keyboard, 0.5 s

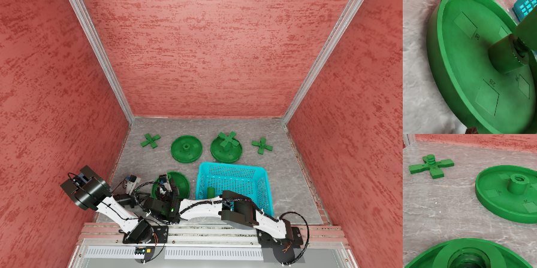R -167 780 337, -15 27 95, 98 -5 17, 40. L -277 857 285, 83 44 34, 56 -65 -52, 1. Camera 878, 0 77 63, 100 0 0

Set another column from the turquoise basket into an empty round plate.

R> d2 f5 s4 i5 j2 x40 L> d1
